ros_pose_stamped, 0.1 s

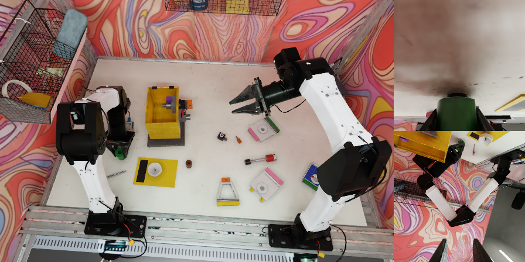R 307 -58 289, -18 91 -38, -93 -29 -25, 26. L 247 337 25, -50 4 -86, -8 -100 0, 37. Camera -87 24 853, 48 3 -88, 6 -100 0
right_pose: {position: {x: 0.3073, y: -0.0577, z: 0.2889}, orientation: {x: -0.706, y: 0.436, z: 0.381, w: 0.409}}
right_gripper: {position: 0.0264}
left_pose: {position: {x: 0.2473, y: 0.3373, z: 0.0255}, orientation: {x: -0.965, y: 0.041, z: 0.261, w: 0.012}}
left_gripper: {position: 0.0374}

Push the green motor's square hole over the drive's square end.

right_pose: {position: {x: 0.3072, y: -0.0577, z: 0.2888}, orientation: {x: -0.707, y: 0.435, z: 0.380, w: 0.409}}
right_gripper: {position: 0.0266}
left_pose: {position: {x: 0.2495, y: 0.3377, z: 0.0487}, orientation: {x: -0.968, y: 0.034, z: 0.247, w: 0.020}}
left_gripper: {position: 0.0000}
